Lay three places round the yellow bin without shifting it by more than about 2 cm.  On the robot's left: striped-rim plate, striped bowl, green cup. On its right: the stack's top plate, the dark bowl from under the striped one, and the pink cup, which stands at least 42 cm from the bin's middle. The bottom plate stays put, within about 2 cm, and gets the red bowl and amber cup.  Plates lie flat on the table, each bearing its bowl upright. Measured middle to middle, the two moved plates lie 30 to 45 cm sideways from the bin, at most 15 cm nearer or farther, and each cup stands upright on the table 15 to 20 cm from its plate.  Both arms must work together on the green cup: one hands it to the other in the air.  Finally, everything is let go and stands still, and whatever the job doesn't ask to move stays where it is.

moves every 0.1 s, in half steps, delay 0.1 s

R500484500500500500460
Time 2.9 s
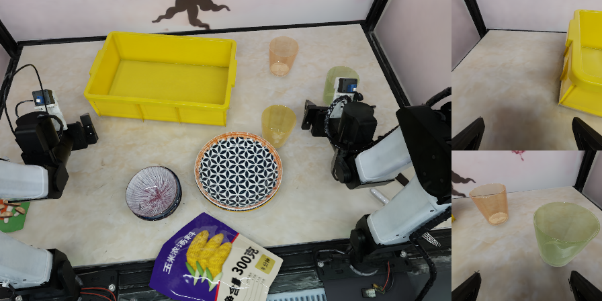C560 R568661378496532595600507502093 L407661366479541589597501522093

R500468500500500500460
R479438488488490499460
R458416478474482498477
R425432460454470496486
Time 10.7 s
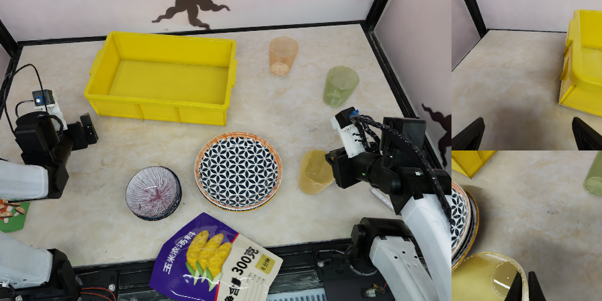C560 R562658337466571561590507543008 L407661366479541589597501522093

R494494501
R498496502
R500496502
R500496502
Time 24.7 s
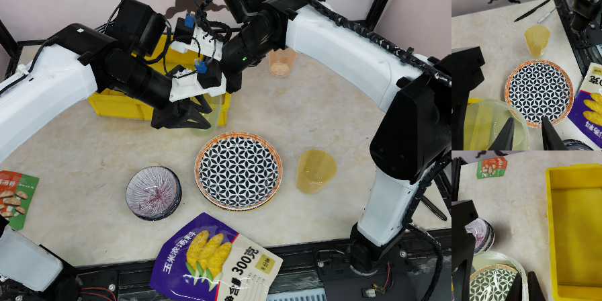C560 R489624358430571498507509599008 L496624338571571501494508400028

L500496498
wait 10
L498498500502500500472
L498500500500500500472
L498500496498500500490
L500500494498502500493
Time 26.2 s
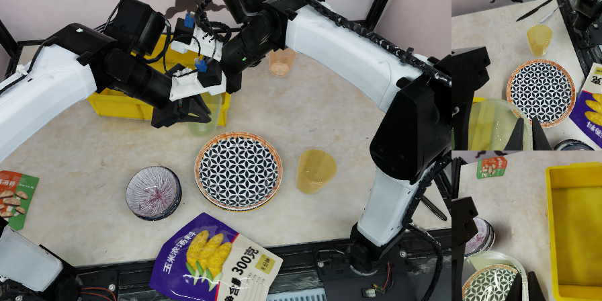C560 R489624358430571498507510599008 L496624339570571503496509400008

L500500494498502500493
L500500494498502500493
L500500494
L500500494
L500500494
L500500494
L500500494
L500500494
L500500494
L500500494
L500500494
L500500496
L500500496
L500500496
L500500496
L500500496
L500500496
L500500496
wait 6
R500498500502500500523
R500498500502500500523
R500498500500500500518
R504502496494504498500 L505494514506498497493
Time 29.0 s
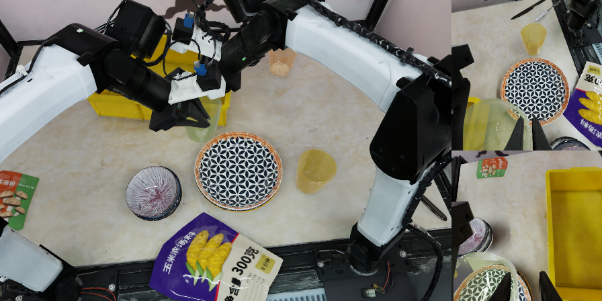C560 R488624358429571499505507600030 L496624336570572499494505400008

R504502496494504498500 L505494514506498497493
R504502496494504498500 L505494514506498497493
R512488497494504498500 L505494514506498497493
R522472496494504498500 L505494514506498497493
R542450499494506498500 L503496512506498499493
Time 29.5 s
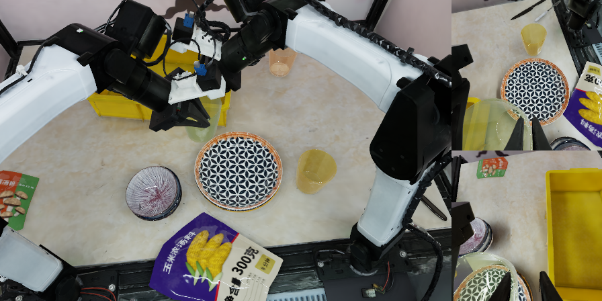C560 R488623359429570499505506600030 L496624336570571499493506400008

R562438499492506495500 L501498512506496500493
R584480523489516485500 L499500512
R596522548488524479500 L497502510
R605570571484534471500 L479512512502490502493
